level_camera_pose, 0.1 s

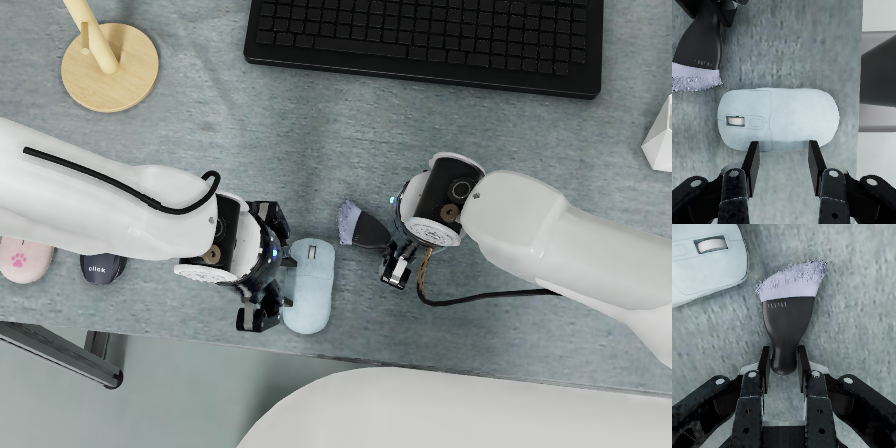R 71 962 268, -15 99 6, 38 0 93, 27. L -58 941 219, 26 96 1, -11 4 -99, 43. Camera 981, 0 96 29, 100 0 0
R518740317485599506538500593027 L486735305526596501489504401043

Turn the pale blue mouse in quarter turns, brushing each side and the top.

R518740317485599506538500593000 L486736305527596502489505401042
